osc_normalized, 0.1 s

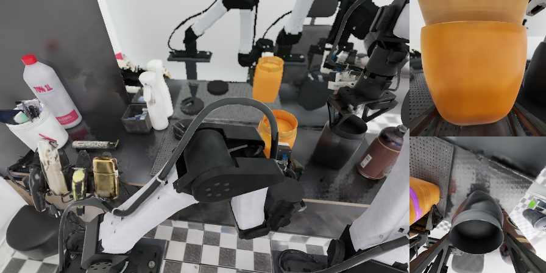R 340 -314 152, -2 1 -100, 32 -95 -2, 91. L 295 -133 52, 100 -6 -3, -6 -100 -2, 90. Camera -105 -2 539, 69 10 -72, 10 -99 -4

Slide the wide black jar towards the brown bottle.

[-0.001, 0.008, 0.036, 0.000, 0.000, 0.000, -1.00, 0.000, 0.000, 0.000, 0.000, 0.000, 0.000, -0.84]
